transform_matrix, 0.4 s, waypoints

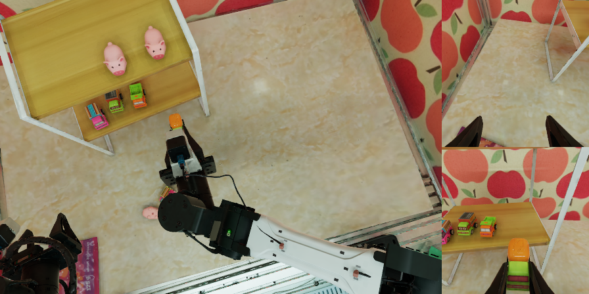R 381 43 219, 98 2 -21, 1 -100 -2, 25. L 278 352 182, 81 14 -57, 18 -98 0, 70. Camera 235 -2 769, 18 -5 -98, -27 -96 0
right matrix: 0.209 0.012 0.978 0.381 -0.016 -1.000 0.015 0.043 0.978 -0.019 -0.209 0.219; gripper: 0.025
left matrix: 0.560 0.176 0.809 0.278 0.102 -0.984 0.144 0.352 0.822 0.002 -0.569 0.182; gripper: 0.070

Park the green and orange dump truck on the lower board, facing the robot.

right matrix: 0.202 -0.081 0.976 0.418 -0.016 -0.997 -0.079 0.027 0.979 0.000 -0.203 0.210; gripper: 0.020
left matrix: 0.561 0.175 0.809 0.278 0.101 -0.985 0.143 0.352 0.822 0.001 -0.570 0.182
